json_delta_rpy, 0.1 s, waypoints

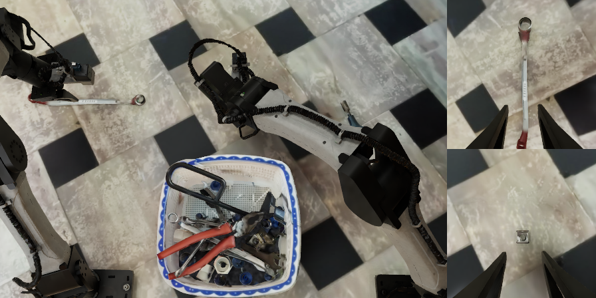R 403 23 54, 49 2 -87, 5 -100 0, 54. L 439 420 77, 12 -34 -93, -99 1 -13, 44. Camera -10 3 884, 35 7 -94, 2 -100 -6

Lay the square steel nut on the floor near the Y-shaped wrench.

{"right": {"position": {"x": 20.0, "y": 0.4, "z": -10.0}, "rotation": {"roll": 0.3, "pitch": -0.1, "yaw": 0.2}}, "left": {"position": {"x": -0.4, "y": -0.1, "z": 0.0}, "rotation": {"roll": 0.5, "pitch": 0.5, "yaw": 0.4}, "grip": 0.48}}
